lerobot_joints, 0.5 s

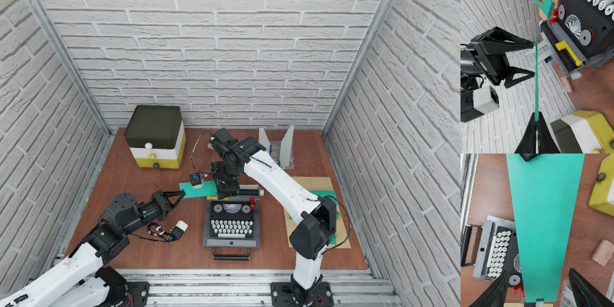R joints 40 104 107 -76 -11 -65, 286 -24 217, 9 34 -94, 95 24 18, 74. L joints -33 46 28 6 16 111, 243 94 236, 64 -74 -21, 9 34 -94, 4. Camera -124 -56 905, 63 -1 -78, 0 -100 1
{"right_j1.pos": 39.7, "right_j2.pos": 103.6, "right_j3.pos": 107.2, "right_j4.pos": -75.7, "right_j5.pos": -11.4, "right_j6.pos": -64.6, "right_grip.pos": 80, "left_j1.pos": -33.1, "left_j2.pos": 46.4, "left_j3.pos": 28.1, "left_j4.pos": 5.9, "left_j5.pos": 15.5, "left_j6.pos": 110.7, "left_grip.pos": 4}

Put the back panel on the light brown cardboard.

{"right_j1.pos": 39.7, "right_j2.pos": 104.8, "right_j3.pos": 106.5, "right_j4.pos": -74.5, "right_j5.pos": -11.5, "right_j6.pos": -64.2, "right_grip.pos": 80, "left_j1.pos": -33.1, "left_j2.pos": 46.4, "left_j3.pos": 28.1, "left_j4.pos": 5.9, "left_j5.pos": 15.5, "left_j6.pos": 110.7, "left_grip.pos": 0}
